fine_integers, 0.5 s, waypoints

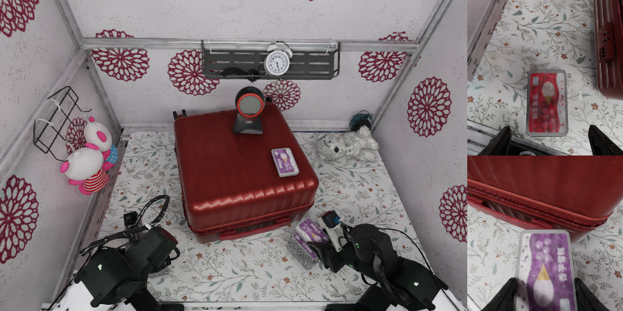R 169 -172 164, 63 46 -62, 59 -80 0, 59. L 132 296 175, 56 17 -81, 31 -95 1, 79. Camera -121 77 879, 64 -2 -77, -1 -100 1
16936,-17156,16375,-24762,-8188,-12017,5948,13165,29583,17455,-28718,-4551,-9262,7862

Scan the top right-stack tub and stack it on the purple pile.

16880,-17263,12765,-24735,-8193,-12058,4840,13171,29599,17446,-28712,-4573,-9268,8042
